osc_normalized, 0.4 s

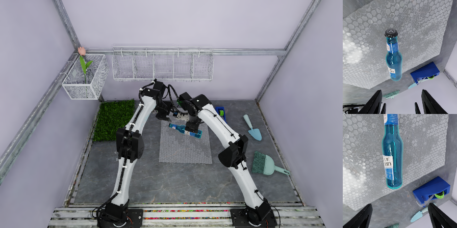R 428 -58 148, 28 -16 -95, 89 -33 32, 87. L 479 74 152, 14 -49 -86, 88 -34 34, 55. Camera -111 84 901, 63 -1 -78, -1 -100 1

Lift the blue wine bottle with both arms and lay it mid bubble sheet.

[0.012, 0.000, 0.006, -0.004, -0.016, 0.000, -0.90, 0.002, 0.001, 0.001, 0.000, 0.000, 0.000, -0.19]
